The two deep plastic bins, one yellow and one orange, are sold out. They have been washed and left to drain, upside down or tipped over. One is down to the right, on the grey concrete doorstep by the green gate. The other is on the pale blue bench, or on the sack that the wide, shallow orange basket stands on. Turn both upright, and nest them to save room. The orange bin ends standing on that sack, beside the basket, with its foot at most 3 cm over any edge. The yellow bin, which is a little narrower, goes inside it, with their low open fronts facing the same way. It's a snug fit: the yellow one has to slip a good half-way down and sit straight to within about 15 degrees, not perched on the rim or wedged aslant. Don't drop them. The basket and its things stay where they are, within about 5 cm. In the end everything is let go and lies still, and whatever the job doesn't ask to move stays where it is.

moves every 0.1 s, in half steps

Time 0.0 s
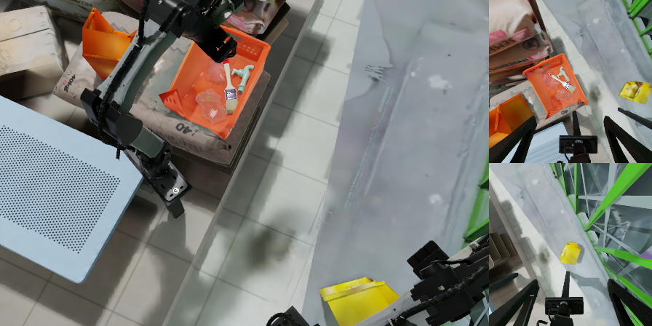C569 R598755292535589529564500423093 L483755428536588530564499424093

L481512515496498504472
L461524530490496508472
L426544557483484513484
L405558570475478517500
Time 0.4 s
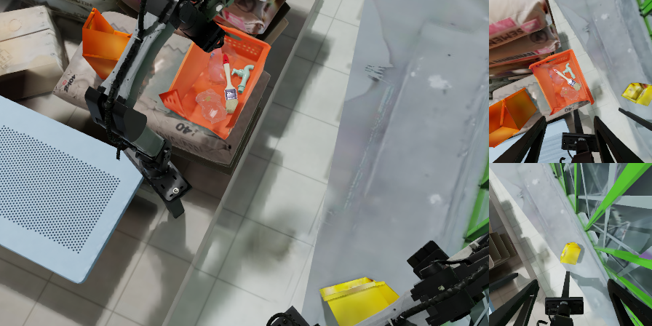C569 R598755292535589529564500423093 L475759435530591529571499430066

L393562579471472515500
L393560581469470513500
L395554581470472511500
L395550581472474509500
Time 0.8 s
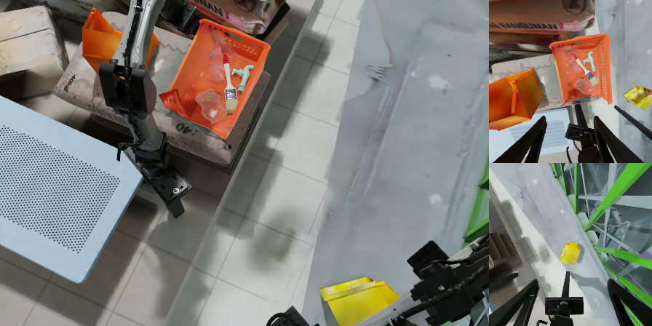C569 R598755292535589529564500423093 L457770451517597517584495446066

L391552579474474509500
L387554579474474509500
L384550585482476511500
L382546589489476513500
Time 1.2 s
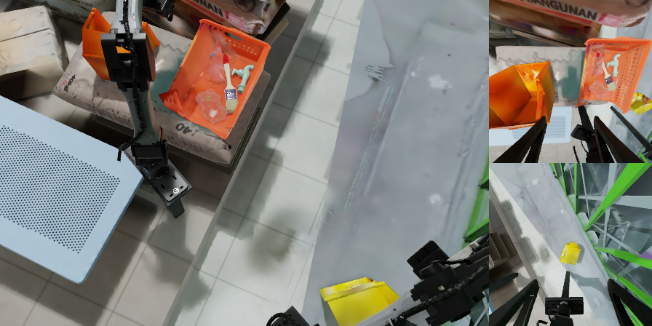C569 R598755292535589529564500423093 L438780467511599509592493462066

L393546581494480510500
L407548570500484510500
L439552535496490506500
L464552512494496502500
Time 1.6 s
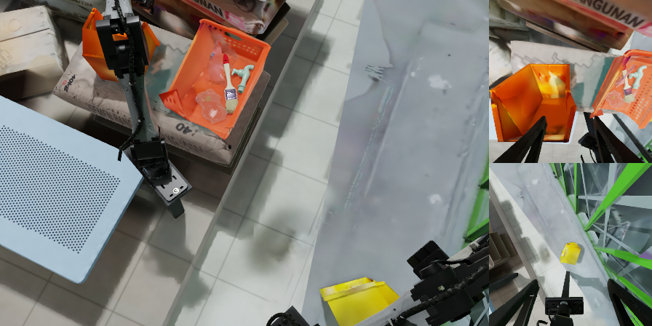C569 R598755292535589529564500423093 L425789476507599508596496472066

L484534501
L492522496
L494508498
L494506496
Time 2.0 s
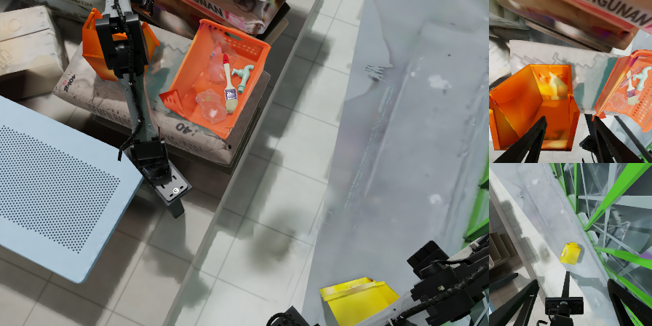C569 R598755292535589529564500423093 L425791477507599508596496472066

L494506494
L494506494
L494506492
L494506492
L494506492
L494506492
L494506492
L496506492
L498506494
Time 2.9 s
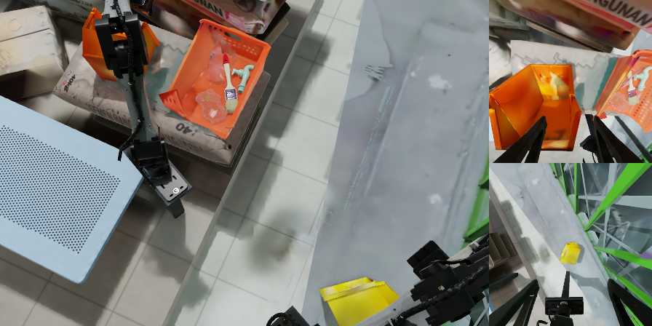C569 R598755292535589529564500423093 L424791477506599508596496472066

L500506494
L500506496
L500506496
L500506496
L500506496
L500506496
L500506496
L498506496
L500506496
L500506496
L500504496
L500504496
L500504496
L500504498
L498504498
L498504498
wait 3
L498514496494496508500
L498528494491490514500
L502550492483488523500
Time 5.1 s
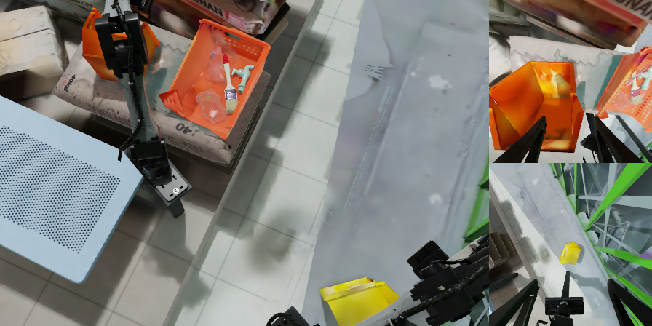C569 R598755292535589529564500423093 L423794476503600504596498473066

L506566490477486527500
L504574494473488527500
L496574494473488529500
L490564494477488525495
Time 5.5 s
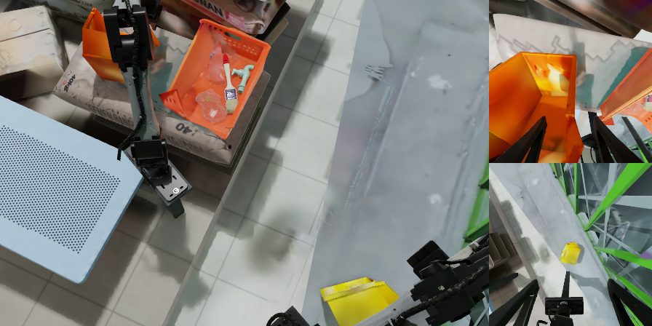C569 R598755292535589529564500423093 L424806475491599490597506475065

L490552494481490523495
L494532498487492517489
L500522500491494512491
L504506502494496508460
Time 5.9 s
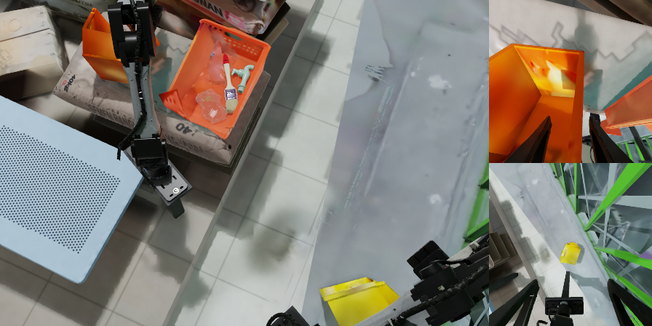C569 R598755292535589529564500423093 L423814474485597481597511478045

L506496500498498506460
L504490500500498506464
L500490498500498506484
L504490498500498502485
